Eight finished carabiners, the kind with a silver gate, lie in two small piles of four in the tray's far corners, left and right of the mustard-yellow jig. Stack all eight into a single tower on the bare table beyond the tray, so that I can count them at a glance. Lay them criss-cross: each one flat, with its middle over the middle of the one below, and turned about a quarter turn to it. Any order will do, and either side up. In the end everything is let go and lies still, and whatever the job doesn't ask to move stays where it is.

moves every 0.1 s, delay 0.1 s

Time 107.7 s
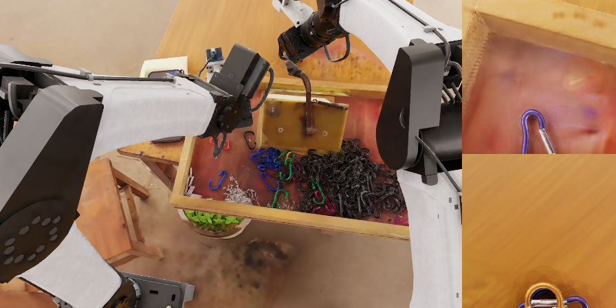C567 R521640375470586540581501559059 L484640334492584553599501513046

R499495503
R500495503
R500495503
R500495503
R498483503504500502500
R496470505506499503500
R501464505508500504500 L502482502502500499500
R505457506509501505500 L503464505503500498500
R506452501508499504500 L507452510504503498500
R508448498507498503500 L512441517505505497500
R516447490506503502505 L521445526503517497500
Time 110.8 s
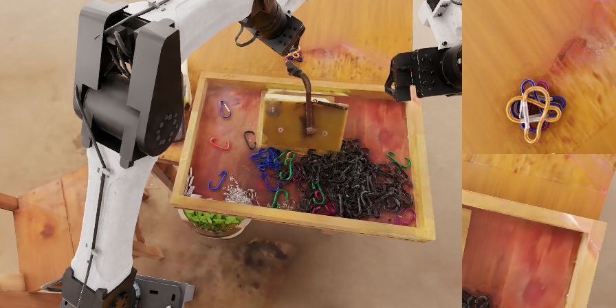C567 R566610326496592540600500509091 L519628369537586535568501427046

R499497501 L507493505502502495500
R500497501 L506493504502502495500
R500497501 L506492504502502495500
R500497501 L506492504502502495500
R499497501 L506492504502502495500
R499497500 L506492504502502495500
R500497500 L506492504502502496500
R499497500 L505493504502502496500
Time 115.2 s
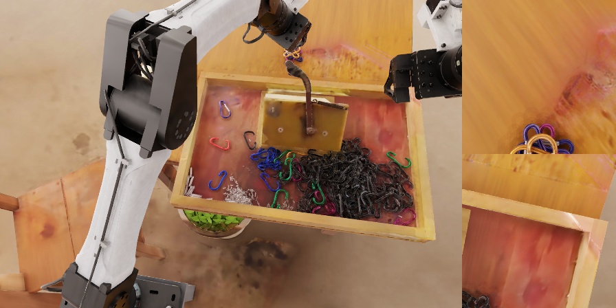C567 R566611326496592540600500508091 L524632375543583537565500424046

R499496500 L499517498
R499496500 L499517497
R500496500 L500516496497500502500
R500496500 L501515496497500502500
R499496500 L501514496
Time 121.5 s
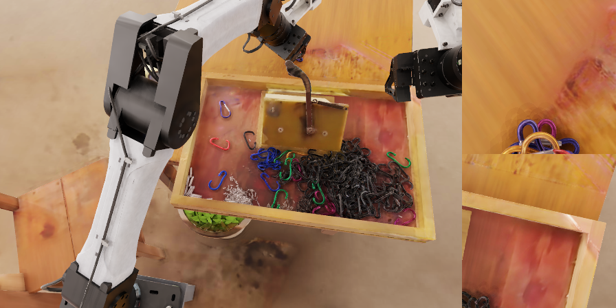C567 R566610326497591541600500508091 L524638374541584535565499424059

L502495500
L502495500
L502495500
L502495500
L502483501503500498500
L503470502505500497500
L503464502505499495500
L503456502506497493500
L502446502506498493500
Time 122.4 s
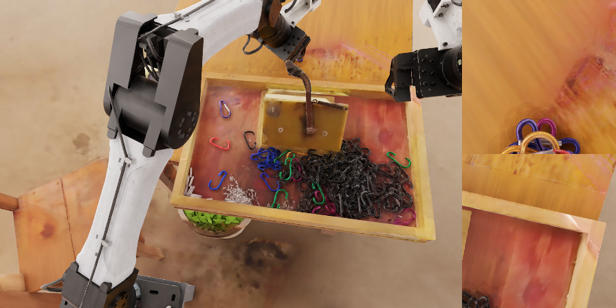C567 R566610326497591541600500508091 L523639374541584535566499425059

L500438502506498494500
L495439498502491497496
L488444492496483499500
L473452489491473502495
L460458486488467503495
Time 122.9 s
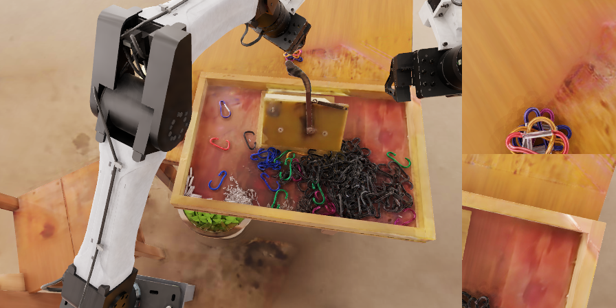C567 R566610326497591541600500508091 L522630373539584537572497431055

L451469477484463505495
L447476468482461506495
L444478456481461506495
L440479445481460507495
L438478435482460507495
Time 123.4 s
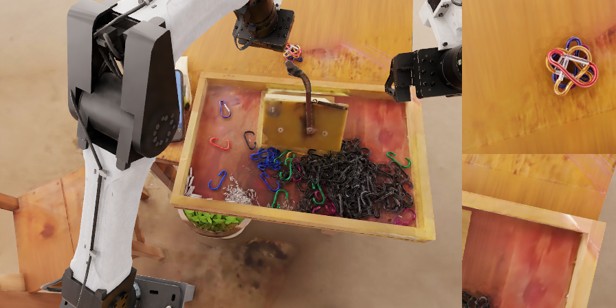C567 R566610326497591541600500508091 L508626362518594529594492466047

L440476430483460507495
L446479435485462506495
L451483442486463506495
L461490458491472504495
L469496468495480503495
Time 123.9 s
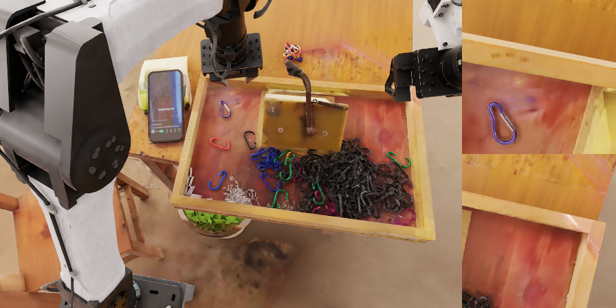C567 R566610326497591541600500508091 L491623339502599511600497508038

L480503480497488502495
L490509489498492501495
L494504498500496500495
L495501499500499500495
L495498498
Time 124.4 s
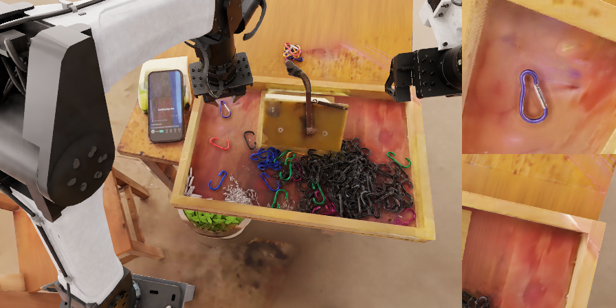C567 R566610326497591541600500508091 L486628333499600506598500519030

L494498497
L493498496
L493498495
L493498495
L493498494
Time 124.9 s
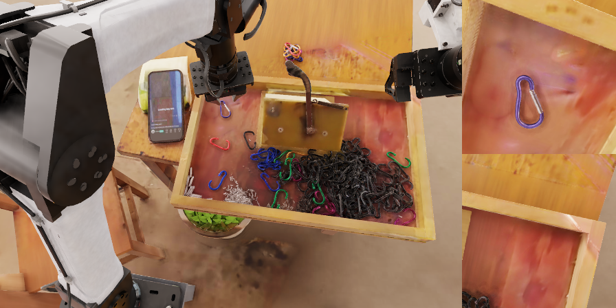C567 R566610326497591541600500508091 L487628333499600507598499519028

L493497495
L493497495
L493497495
L493497495
L493497495
L493497495
L495497495
L497497496
L498497496
L498497497
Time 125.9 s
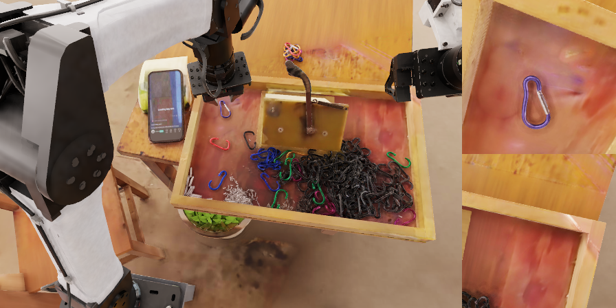C567 R566610326497591541600500508091 L485629333499600506598500520028

L499497497
L499497497
L498497497
L499497497
L499497497
L499497497
L499497497
L498497497
L499497497
L499497498
L499497499
L500497499
L501494500510500501500
L503491502520499503500
L503492505527499504505
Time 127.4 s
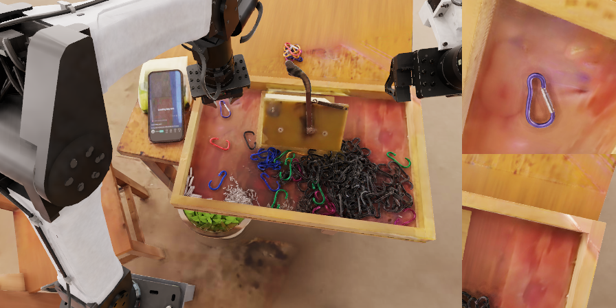C567 R566610326497591541600500508091 L484630331497600506598501520028

L508489515533499503505
L509491524535498502507
L506495526535497503500
L506496526532496502500
L507496525529497501500
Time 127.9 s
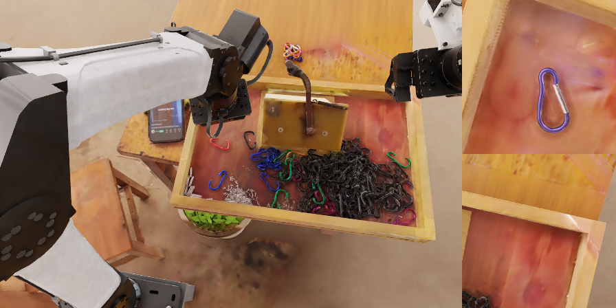C567 R566610326497591541600500508091 L483634329490594533598504518036

L507501523521498500500
L506509520514499501500
L505505517510499499500
L503505513506499499500
L502503509504499499500
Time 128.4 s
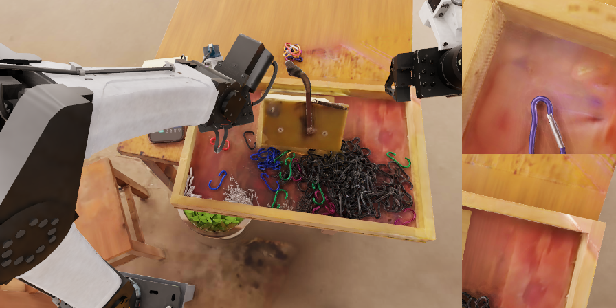C567 R566610326497591541600500508091 L484638332489588547598503519036

L503500508504499499500
L503500507503500500500
L502501506503500500500
L502501506
L502501506
L502501505
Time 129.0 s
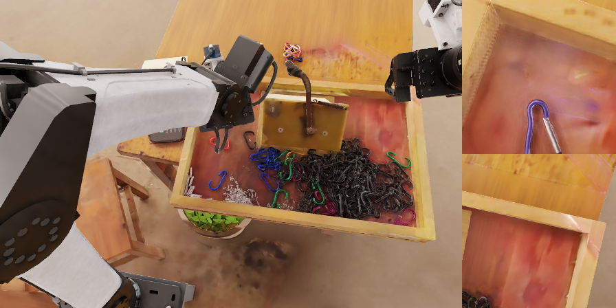C567 R566610326497591541600500508091 L484638333489587548598502519036

L502501505
L502501505
L502501505
L501501505
L501501505
L501501505
L501501504
L500501504
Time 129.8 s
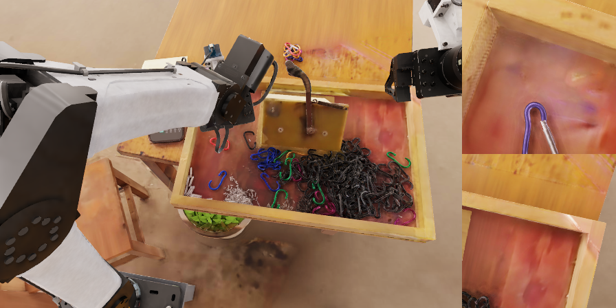C567 R566610326497591541600500508091 L485638333490587548598501519036

L500501504
L500501504
L501501504
L500501503
L500500503
L500499503
L500499503
L500499503
L500499503
L500500502
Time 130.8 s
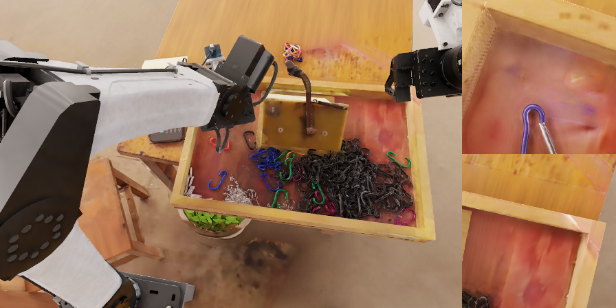C567 R566610326497591541600500508091 L485638334490587549598501519036

hold
hold
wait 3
L500503500
L500506500
L500509499
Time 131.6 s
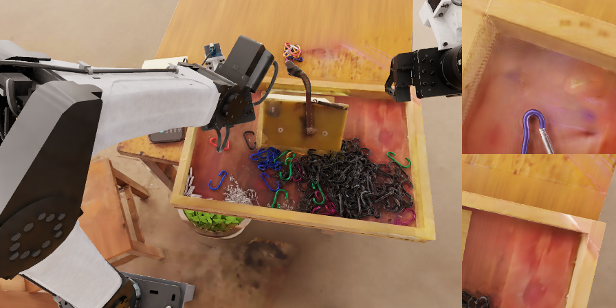C567 R566610326497591541600500508091 L485639335489586550598501519036

L500510499
L501507499
L501503500
L500502499
L499502498
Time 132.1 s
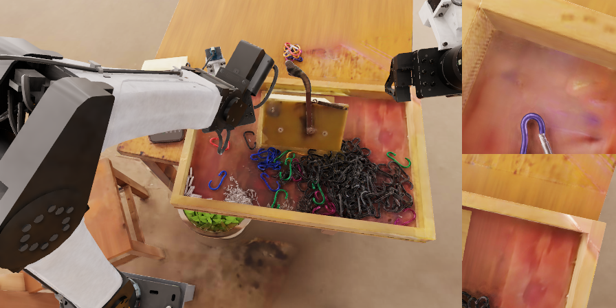C567 R566610326497591541600500508091 L485641335489586550598501519036

L500502498
L500503498
L500503498
L499502498
L499502498
L500503498
L500502497
L500502497
L499503498
L499502499499500500495
L500501500500500500495
L501501499500501500494
L501501499500501500494
L500501499500500500494
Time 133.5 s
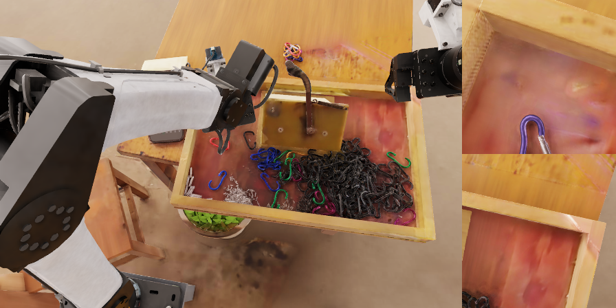C567 R566610326497591541600500508091 L485641335489585551598501519029

L500501499499500500494
L500501499499500500494
L500501499499500500494
L500500499499500500494
L500498499499500500495
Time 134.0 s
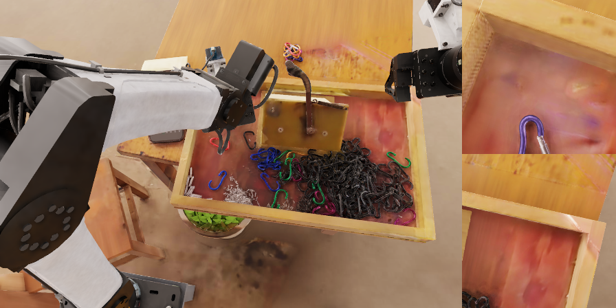C567 R566610326497591541600500508091 L485641335489585551598501519021

L500498499499500500495
L501498499499500500507
L501499499
L501499499
L500499499
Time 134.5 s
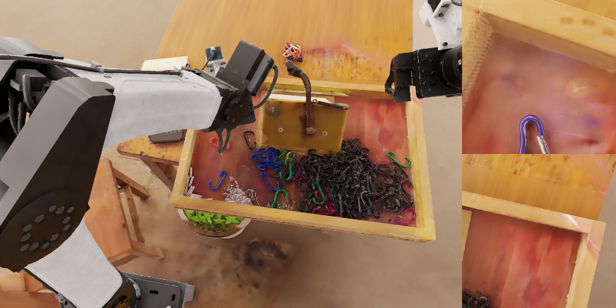C567 R566610326497591541600500508091 L485641335489585551598501519021

hold
hold
hold
hold
hold
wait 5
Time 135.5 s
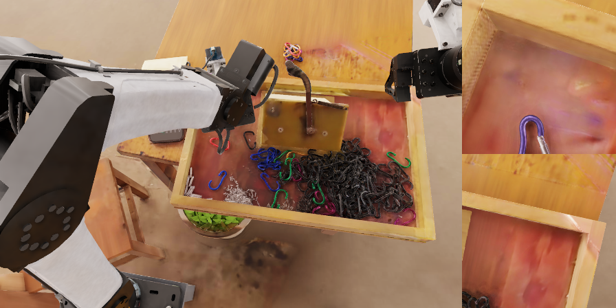C567 R566610326497591541600500508091 L484641335488586550598502519021

L503481503502500498509
L505463506504500497500
L508451509504502497500
L510443512505504496500
L516442517504515497500
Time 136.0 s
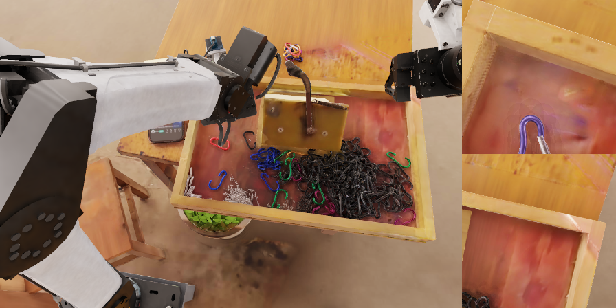C567 R566610326497591541600500508091 L486633337489585551598501519021

L520446519502526499500
L526455524500534501500
L529460529499539502500
L534466532499541502500
L536477531498543502500
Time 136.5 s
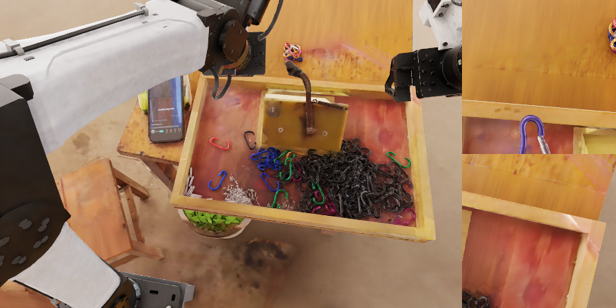C567 R566610326497591541600500508091 L495613348508583555599498489021

L536494528497544503500
L536503527498545502500
L537511527499545501500
L538516527500545500500
L535517523500543499500
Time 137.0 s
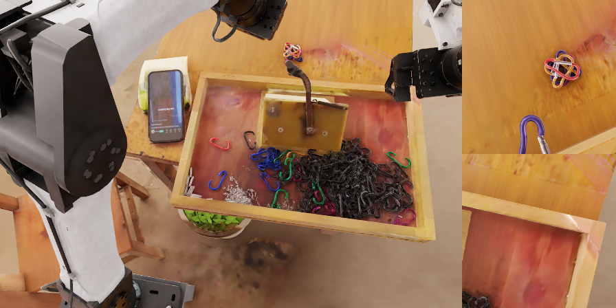C567 R566610326497591541600500508091 L508610363530584545582501443021

L530517518501541498500
L526516508500531498500
L523516500500522498500
L517511495500513497500
L511505497502508496500
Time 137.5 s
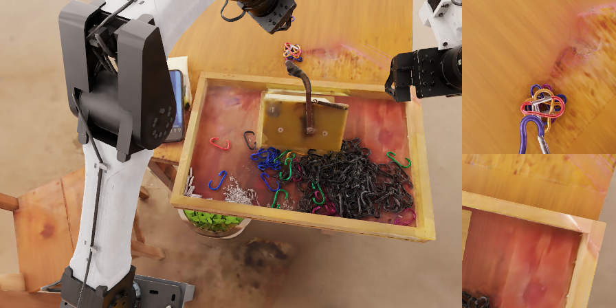C567 R566610326496591541600500508091 L517618371544585531557501418021

L506502500502505496500
L502501503502503496500
L503503504502502496500
L505510503501502497500
L504510502500502497500
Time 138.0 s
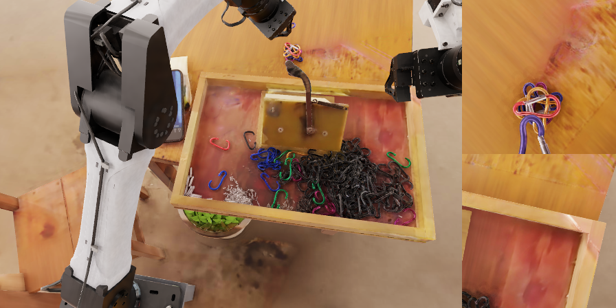C567 R566610326496591541600500508091 L517621370544585529554500416021

L504506502500502497500
L505505503501502497500
L505505503501502497500
L505505503501502497500
L504505502500502497500
L504505502500502497500
L504505502500502497500
L503504502500502497500
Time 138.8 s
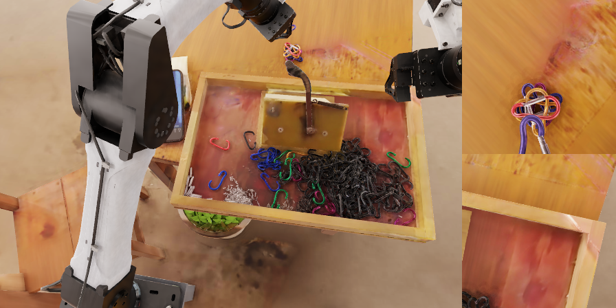C567 R566610326496591541600500508091 L517622370545585528554500416021

L503503502501502497500
L502503502
L502503501
L502501501
L502500502
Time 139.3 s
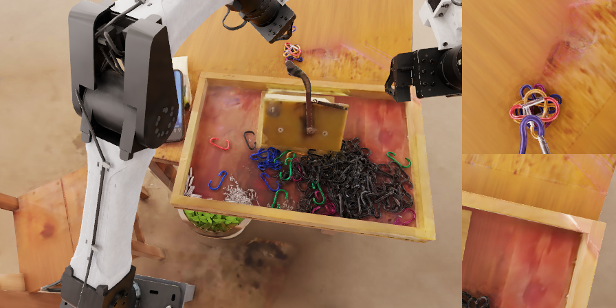C567 R566610326496591541600500508091 L518623370545585528553500415021

L502499502
L502499502
L502499502
L502499502
L501500502
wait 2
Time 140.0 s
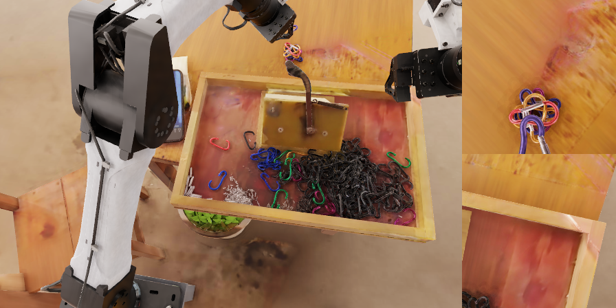C567 R566610326496591541600500508091 L518623370547583528552500415021

hold
hold
hold
hold
hold
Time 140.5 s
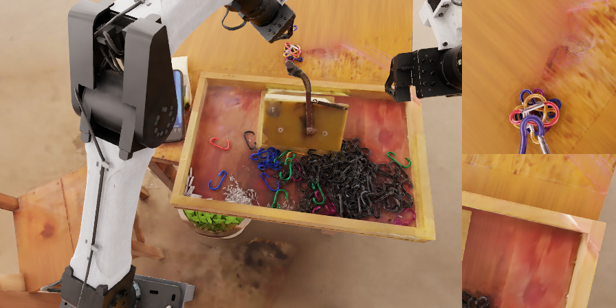C567 R566610326496591541600500508091 L518623370548583528552499415021

hold
L509504504500498500500
L518509508501497500500
L518508508501497500500
L517511507502497500500
L515510505
L512504506503498499500
L508508504501498500500
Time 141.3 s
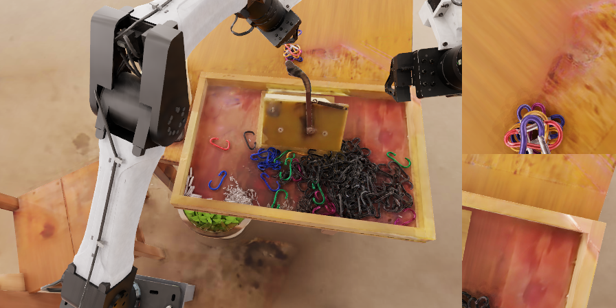C567 R566610326496591541600500508091 L522628373548583529553499415021

L505510502
L504511500499498501500
L504511499
L504512497499498502500
L503510497499498502500
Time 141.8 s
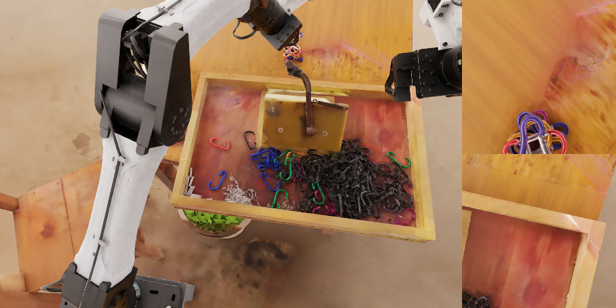C567 R566610326496591541600500508091 L522631373548583529553499415021

L502510498
L501509501500500501500
L500509501
L500508501
L502506499
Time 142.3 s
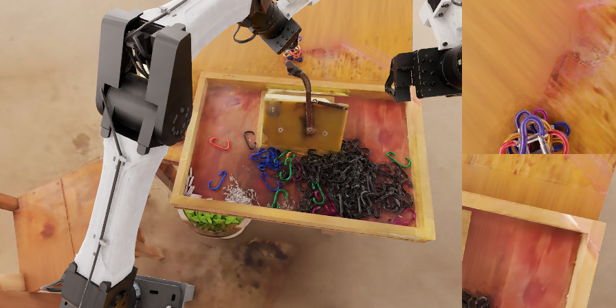C567 R566610326496591541600500508091 L522634373547583529553499416021

L502504499
L502503499
L502503499
L502503499
L502503499
L502503499
L502503499
L502503499
L502503499
L502502499
hold
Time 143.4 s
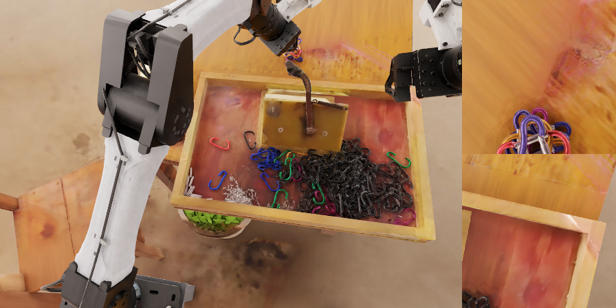C567 R566610326496591541600500508091 L522635373547584528553498415021

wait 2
L501500500
L501501500
hold
L501502500
L500503499500500500514
L500503499500500501514
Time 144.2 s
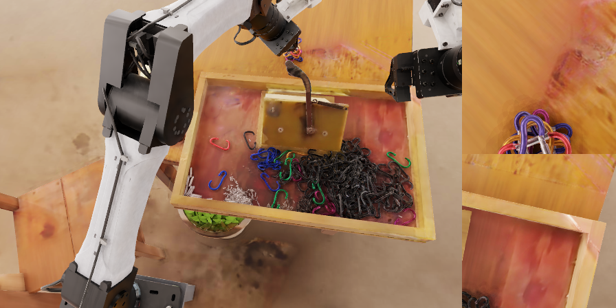C567 R566610326496591541600500508091 L522635373547583528553499415024

L500503499500500501508
hold
hold
hold
hold
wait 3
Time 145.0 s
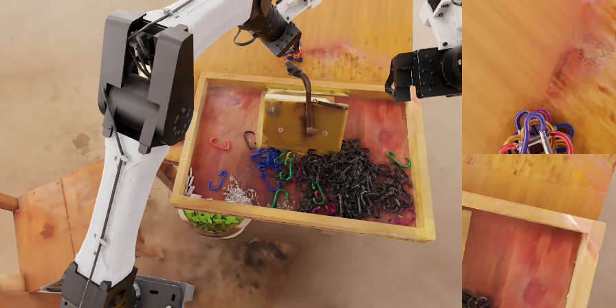C567 R566610326496591541600500508091 L522636373547584529554499416034

L502488500501499498500
L502475501502498496500
L501471501503498495500
L501465501504498494500
L500455500504499494500
L500441502505499494500
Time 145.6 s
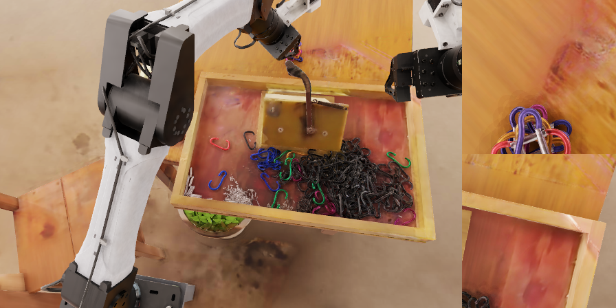C567 R566610326496591541600500508091 L522637372546584528554498416034

L497431500506500494527
L494426498505501495527
L488426491504501495540
L484427487503501496534
L484442488502500497522
